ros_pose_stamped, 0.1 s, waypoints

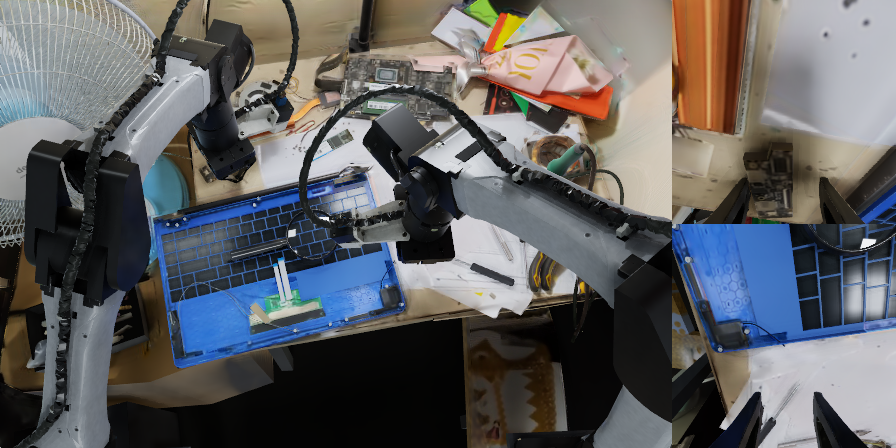R 285 -95 66, -1 6 -100, 100 3 -1, 38. L 449 167 7, -2 1 -100, -87 -49 1, 52. Camera 29 17 810, 36 -1 -93, -4 -100 0
right_pose: {position: {x: 0.2853, y: -0.0947, z: 0.0665}, orientation: {x: -0.695, y: -0.719, z: -0.019, w: 0.024}}
right_gripper: {position: 0.0377}
left_pose: {position: {x: 0.4489, y: 0.1668, z: 0.0072}, orientation: {x: -0.864, y: 0.504, z: 0.010, w: 0.002}}
left_gripper: {position: 0.0518}

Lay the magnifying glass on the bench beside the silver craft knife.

right_pose: {position: {x: 0.2872, y: -0.0789, z: 0.0646}, orientation: {x: -0.695, y: -0.719, z: -0.023, w: 0.023}}
right_gripper: {position: 0.0384}
left_pose: {position: {x: 0.4509, y: 0.1657, z: 0.0416}, orientation: {x: -0.900, y: 0.436, z: 0.008, w: -0.002}}
left_gripper: {position: 0.0523}
